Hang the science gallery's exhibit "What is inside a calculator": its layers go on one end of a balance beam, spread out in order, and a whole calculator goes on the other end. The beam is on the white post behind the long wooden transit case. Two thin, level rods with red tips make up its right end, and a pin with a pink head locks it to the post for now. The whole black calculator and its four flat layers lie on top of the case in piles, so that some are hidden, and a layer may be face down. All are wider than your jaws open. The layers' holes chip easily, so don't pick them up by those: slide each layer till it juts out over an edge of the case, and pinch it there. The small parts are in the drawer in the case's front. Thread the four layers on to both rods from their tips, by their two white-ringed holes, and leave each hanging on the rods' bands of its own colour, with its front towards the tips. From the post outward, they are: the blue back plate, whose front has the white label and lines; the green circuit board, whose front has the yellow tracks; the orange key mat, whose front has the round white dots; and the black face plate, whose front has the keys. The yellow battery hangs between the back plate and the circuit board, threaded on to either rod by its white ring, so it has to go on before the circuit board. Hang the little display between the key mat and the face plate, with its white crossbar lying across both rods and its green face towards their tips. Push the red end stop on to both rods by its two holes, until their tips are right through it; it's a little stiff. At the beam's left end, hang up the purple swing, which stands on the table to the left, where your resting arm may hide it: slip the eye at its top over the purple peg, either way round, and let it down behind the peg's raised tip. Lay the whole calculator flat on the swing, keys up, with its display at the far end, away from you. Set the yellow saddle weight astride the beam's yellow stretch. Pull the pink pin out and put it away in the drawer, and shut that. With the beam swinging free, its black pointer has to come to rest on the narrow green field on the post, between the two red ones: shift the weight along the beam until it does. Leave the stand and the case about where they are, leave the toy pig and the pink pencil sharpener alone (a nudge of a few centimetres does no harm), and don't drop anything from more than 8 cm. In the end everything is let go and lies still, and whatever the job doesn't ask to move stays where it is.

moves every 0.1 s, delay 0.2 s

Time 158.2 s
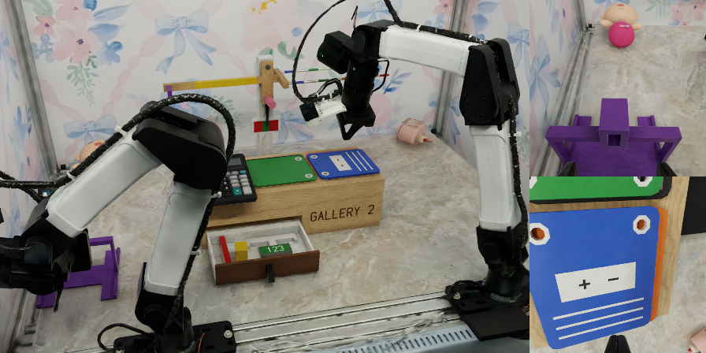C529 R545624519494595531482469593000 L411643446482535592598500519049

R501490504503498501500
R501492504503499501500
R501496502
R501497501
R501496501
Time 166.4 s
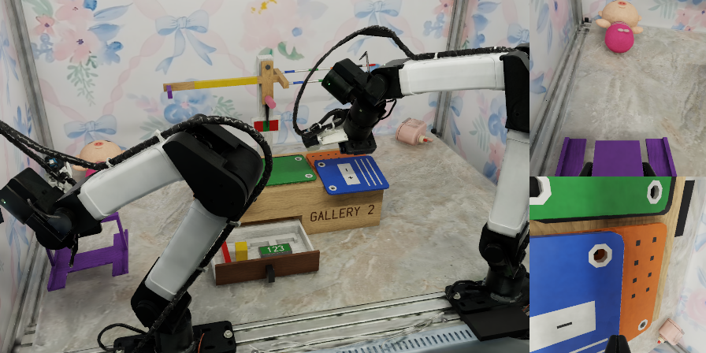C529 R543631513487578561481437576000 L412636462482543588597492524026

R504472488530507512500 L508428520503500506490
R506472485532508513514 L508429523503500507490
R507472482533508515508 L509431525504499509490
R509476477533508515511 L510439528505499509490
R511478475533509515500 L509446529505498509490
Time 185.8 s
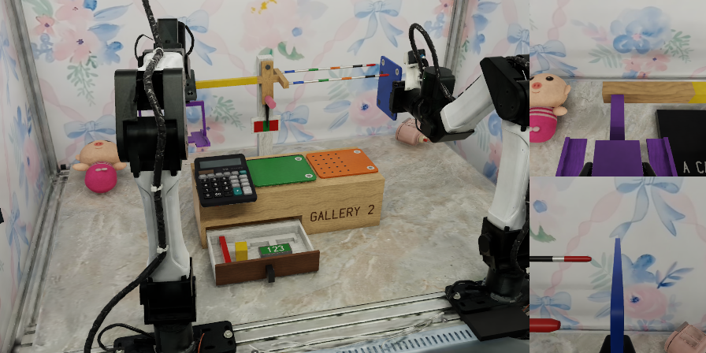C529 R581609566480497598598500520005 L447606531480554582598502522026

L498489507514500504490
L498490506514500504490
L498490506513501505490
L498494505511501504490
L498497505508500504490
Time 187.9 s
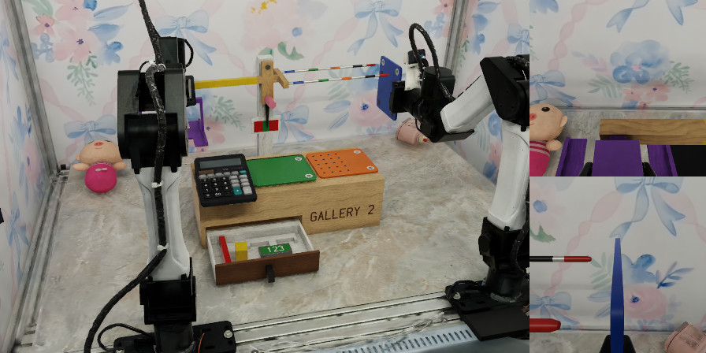C529 R581609566480497598598500520005 L446607539479538590597502522026

L500500501503500501521
L500500501503500501521
L500500501502500501519
L500496501503500501500
L500494501504500501500
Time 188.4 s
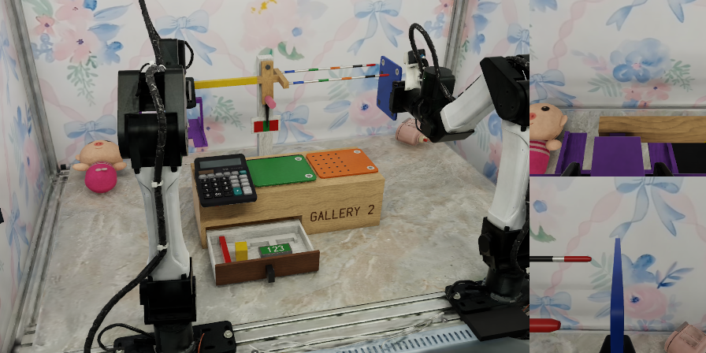C529 R581609566480497598598500520005 L446609539479539590597502522045

L500494501503500501500
L500494501
L500494500
L500494500
L500495500
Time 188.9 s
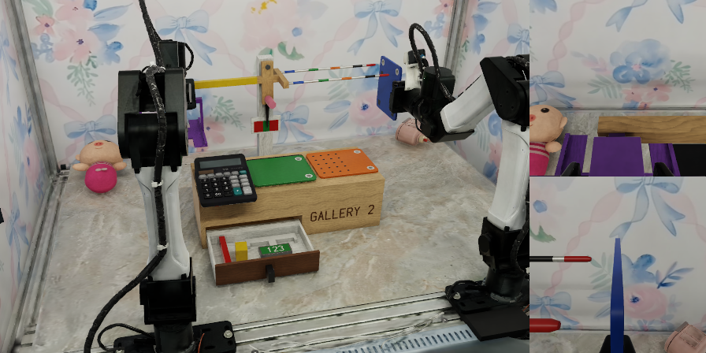C529 R581609566480497598598500520005 L446609539479537590598503522045

L500495500
L500496500
L500496500
L500496500
L500496500
L500496500
L500496500
L500496500
L500496500
L500496500
L500496500
R498501498 L504494485
R495501496500501500496 L507492471499500500500
R495500496 L507494471
R493499495 L508496466497501503500
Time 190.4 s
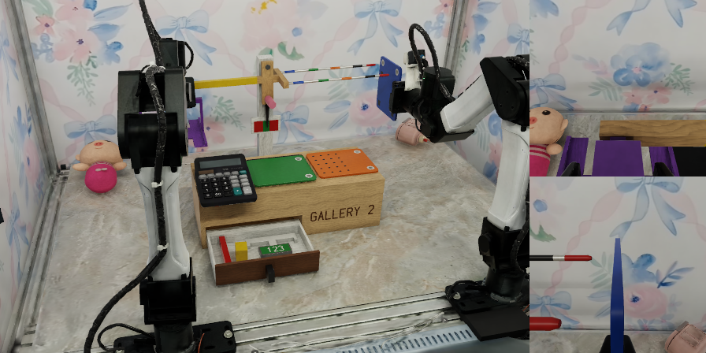C529 R581610566480498598598500520005 L445607538478536591597503522045

R493499494 L511504465495501505500
R496499495 L515520460491503512500
R499497498 L517524459490504518500
R503494500502502501496 L518528459489505523500
R504493501503502501496 L517530460488505526500
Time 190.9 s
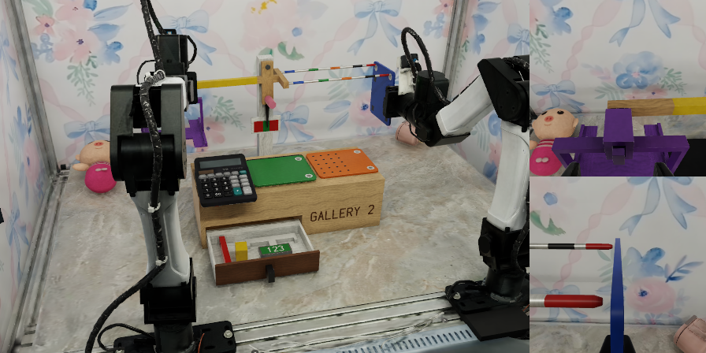C529 R577612563479499598598500521005 L449599525477531592597509521045

R504493501503501501496 L517531460488505527500
R504493501 L517531460488504528500
R503495500 L516531461488504528500
R501497500 L515531461488504529500
R501498500 L514532462488503529500
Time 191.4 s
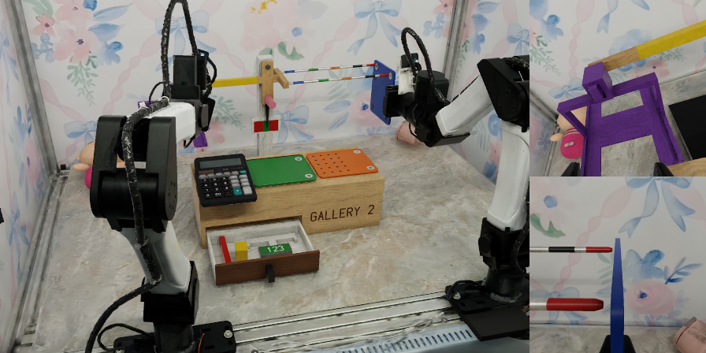C529 R577611563479498598598500521005 L458604509476530592591539511045

L514533462488503529500
L513534464488503529500
L512534466488502529500
L511534468488502529500
L511534470488502529500
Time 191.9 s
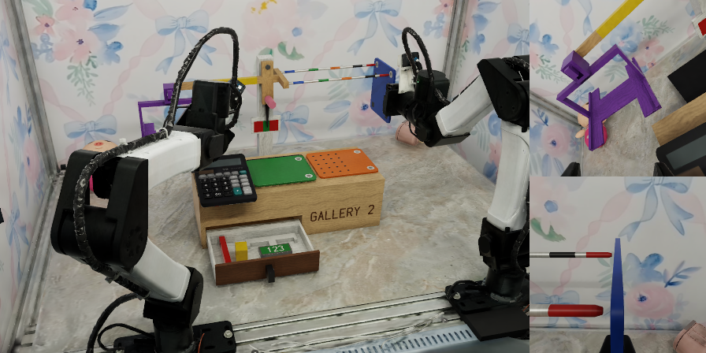C529 R577610563479496598598500521005 L467609495475527593574567500045

L510535471489501529500
L509536471489501529500
L509536471489501529500
L509535472490501530500
L507534473491501529500
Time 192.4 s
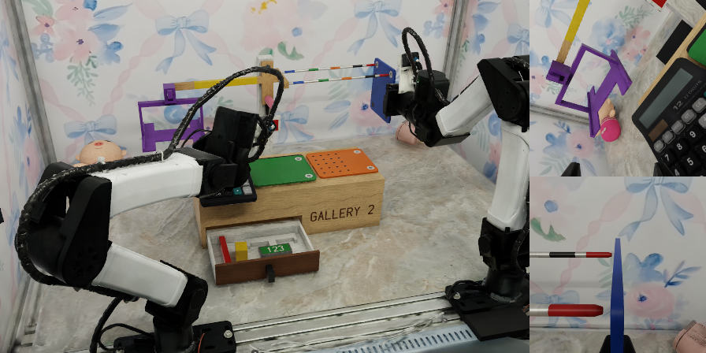C529 R577610563479496598598500521005 L476616484475526593549586489045

L504533475491501528500
L500529480492499525500
L500525484493499520505
L500524487494500517505
L501522489495500513500
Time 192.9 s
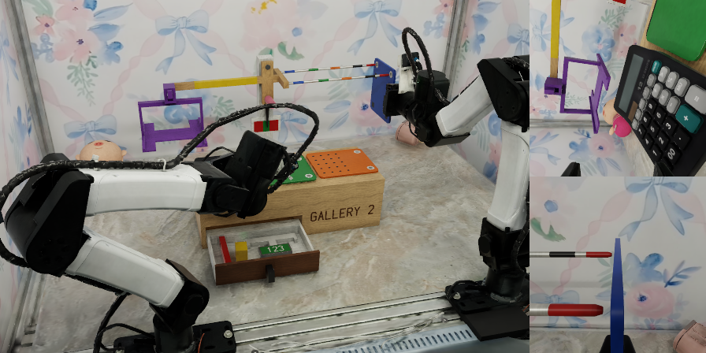C529 R577610563479496598598500521005 L483622475475525594523595481046

L500519490496500510500
L499518491496500509500
L499517492497500508500
L500516492497500508500
L500516492497501508500
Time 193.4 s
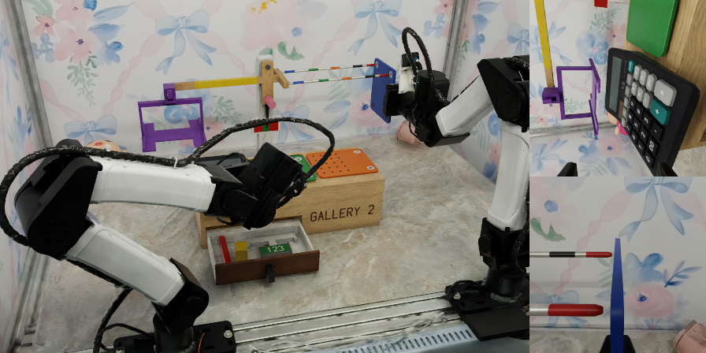C529 R577610563479496598598500521005 L486626473476525594512597477049

L498514494498500507500
L495512495498499506500
L493512496498498505500
L493512496498498505500
L494511497498498505500
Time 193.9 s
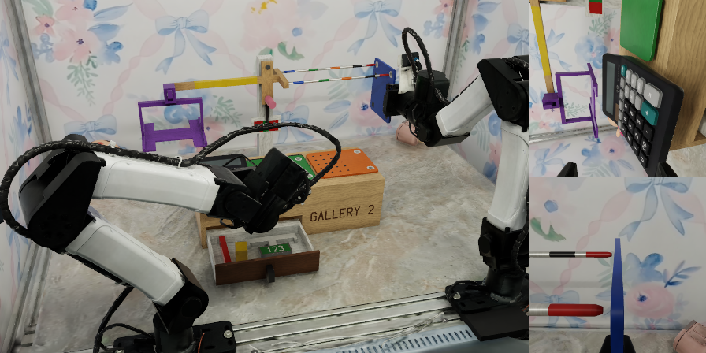C529 R577610563479496598598500521005 L488628471477526594508597476049

L494511497498499505500
L495510497498499505500
L496508497499499504500
L498504499
L499502500
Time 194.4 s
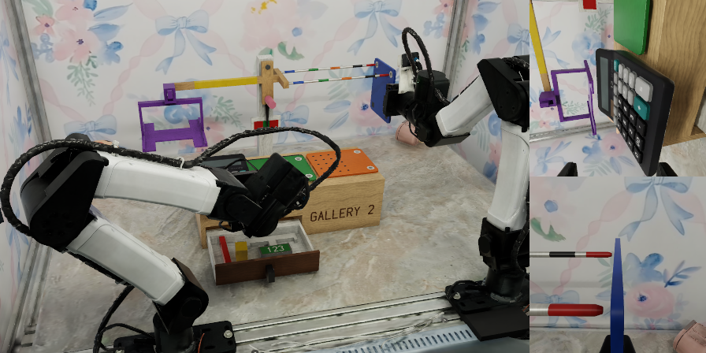C529 R577610563479496598598500521005 L487630471475526593505597474049

hold
hold
hold
R502500501 L501503504504500499500
R504500501 L503507507508499499500
R504500501 L504511508509499499500
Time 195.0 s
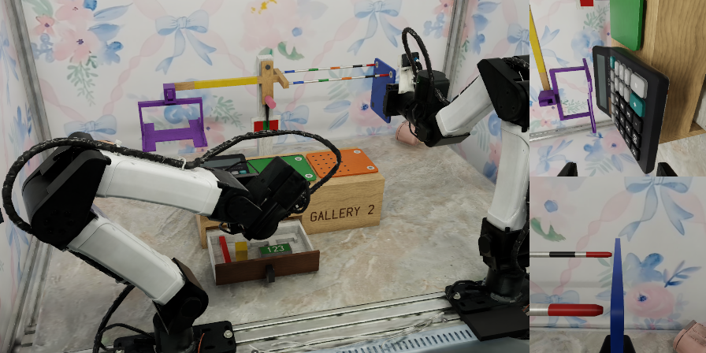C529 R577610563479496598598500521005 L486631470474525593503597474049

R502500501 L505508510510499498500
R497500499499500500496 L505503512510500497505
R494500498 L505501512510500496505
R491499498 L505495515510501495500
R491499498 L506490518510502493500
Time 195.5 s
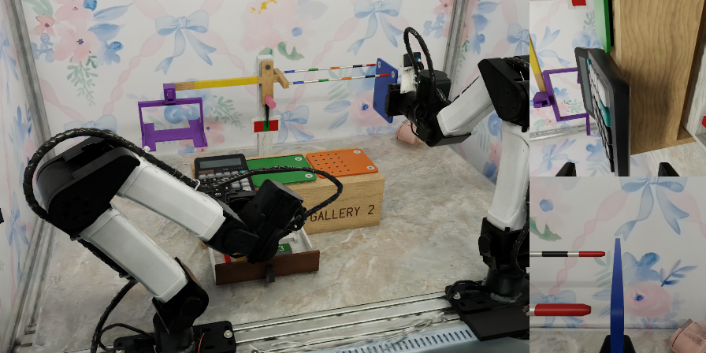C529 R578610564480497598598500520005 L486640472473519594498598480052

R490499498 L504487521510503493500
R490499499 L505486523509504492500
R492499499 L505486523509505493500
R493500500 L506485521509505494500
R495500500 L507487516508506495500
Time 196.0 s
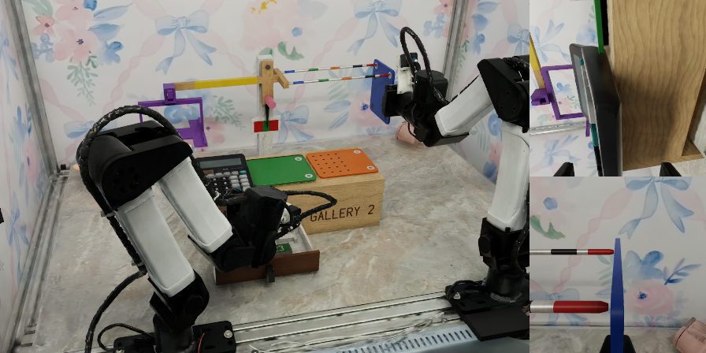C529 R576610563480498598598500520005 L483642478470513594498599486053

R494500500 L506490512506505497490
R493500500 L505493509505505498490
R492501500 L503497508503504500494
R491501500 L502499507502503501500
R491501500 L503497506502503500500
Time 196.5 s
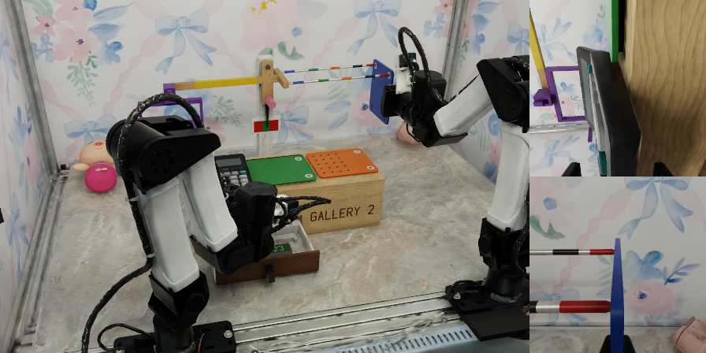C529 R576610563481498598598500519005 L482642482470509595500600490045

R492501500 L505496505502503499500
R493501500 L506495504502504498500
R493501500 L506492504502504498460
R493501500 L506490504502504499460
R493501501 L506490504502504499476
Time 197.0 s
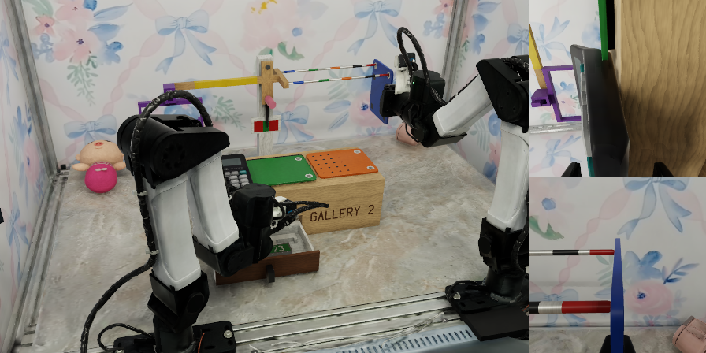C529 R575610563482498598598500518005 L482643483469509595498600490034

R493501501 L505500503498504502485
R494501501 L505500503499504501485
R494501501 L505500503499504501485
R494501501 L505500503499504501490
R495501501 L505500503499504501490
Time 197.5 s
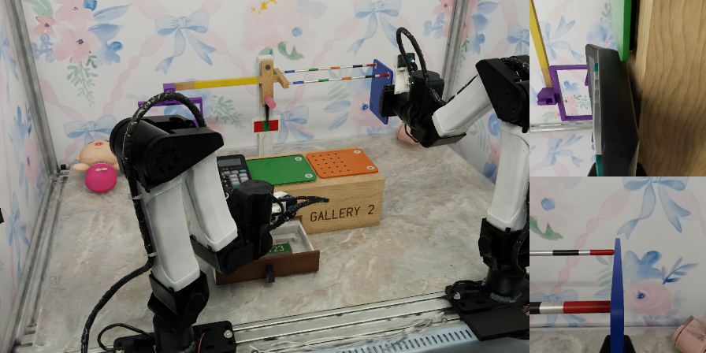C529 R575610562483497598599500517005 L482640483469507595500600492016

R497501501 L506500503499503501490
R503501502 L505500502500503500490
R506501502 L505500502
R506501502 L505500502
R505500502 L505500502
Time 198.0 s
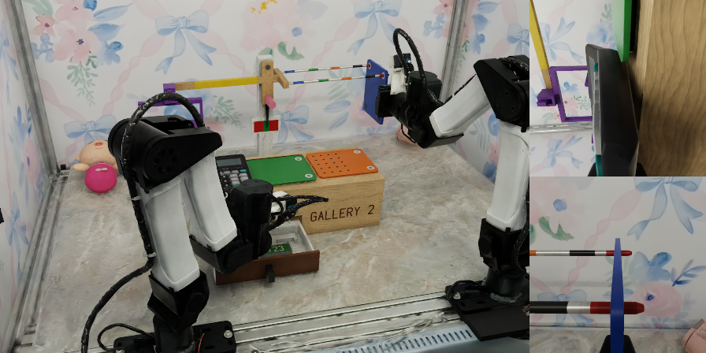C529 R572610562479497598598500521005 L482640483470507595500600492016

R504500501 L504500501
R504501501 L503500501
R503500501 L502500501
R503500501
R503500501
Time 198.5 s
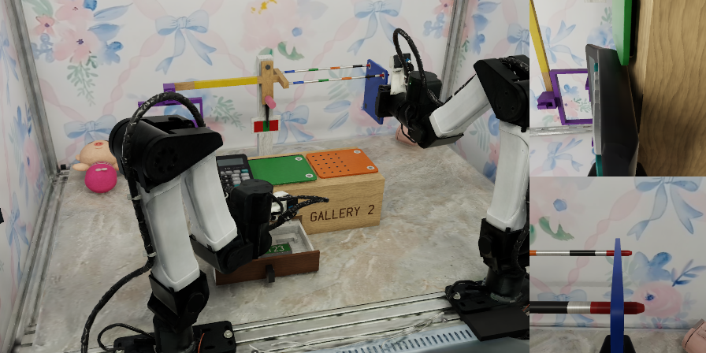C529 R572610562479497598598500521005 L483640484471507595500600492016

R502500501
hold
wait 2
R498500499500501500507 L499497499497500503490
R496500498500502500500 L498494498494501506490
R489501497500502500514 L497485498495501506490
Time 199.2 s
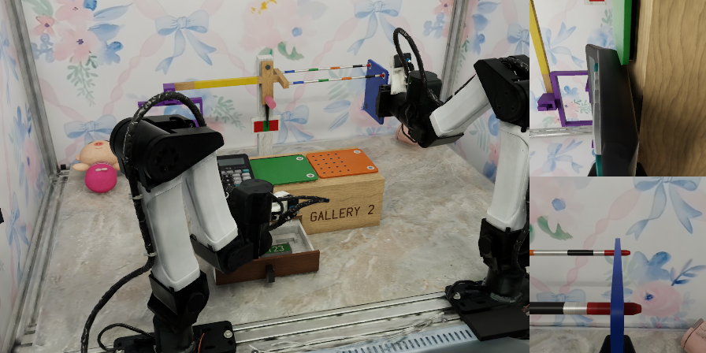C529 R572610562479497598598500521005 L483640484472508596500600492016

R484501496 L495479499497501504490
R472501493500501500496 L485473499500500502490
R466504492500501500490 L476470498502499501490
R462506491 L468467498505498499490
R461506490499500499500 L466468499506499498490
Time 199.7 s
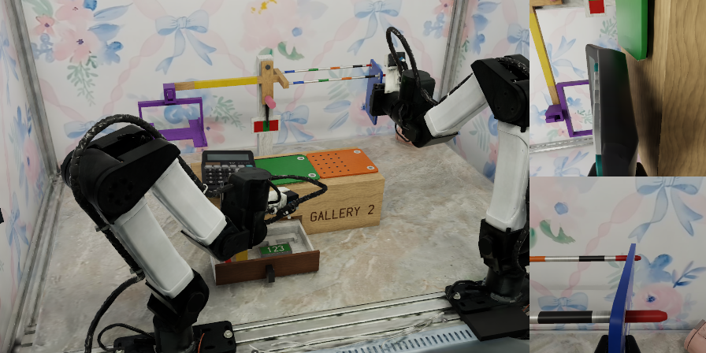C529 R568609561482496598598501518008 L482635484478511597494599487016

R462505490 L468475503506499499490
R462505490 L471480506506500499490
R462506491498500499500 L475483511508500498490
R462507491 L476482514511501497490
R463508491 L472488514510498498490
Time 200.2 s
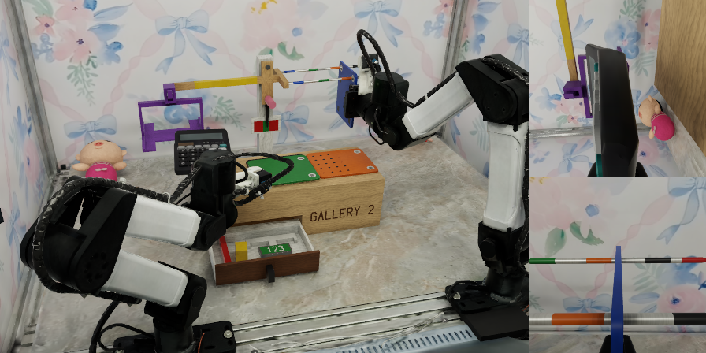C529 R551609558480495598598501520005 L469625485476506597497600493016

R462509490498500498500 L467490513510495498490
R461510490498499498500 L477486507510495498490
R462510490498499498500 L488479502512497498490
R473511492497500497500 L496471498514498498490
R476511493497500497500 L495472497513497498490
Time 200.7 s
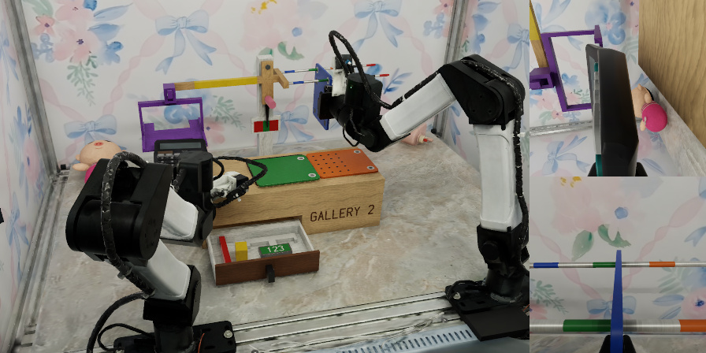C529 R536608554479494598598502521005 L458632491472512595496599487016

R479511494497500497500 L494475496512496498490
R477511494498499497500 L493476496511496498490
R478511493498498497500 L493478496511496498490
R481512493498498497500 L494482497509496498490
R483512494497498497500 L495489498506497499490
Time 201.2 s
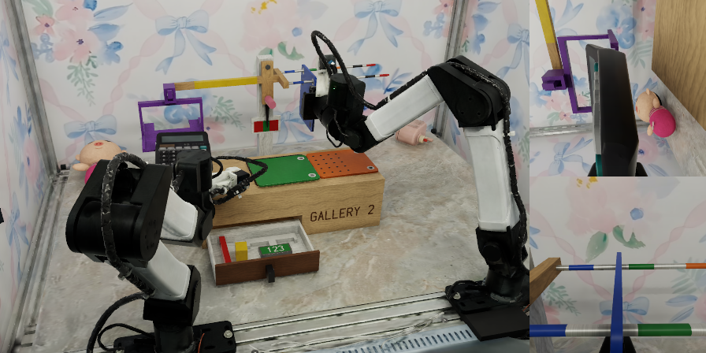C529 R528608553480494598598502521005 L459629491474507596496600491016

R484512494497498497500 L496494499503498499490
R487512495497498497500 L498498500
R487512494498498497500
R486512495498498497500
R484511494498498497500
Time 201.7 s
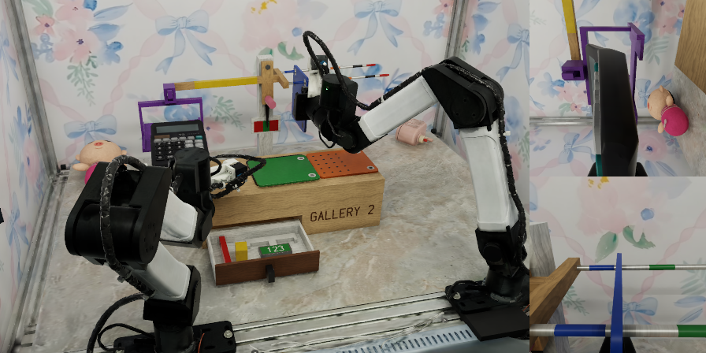C529 R523608552478494597598502522005 L458624490471500596498600499016

R486511494498498497500
R489512495498498497500
R492512496498498497500
R493512496498498497500
R493512496498498497500
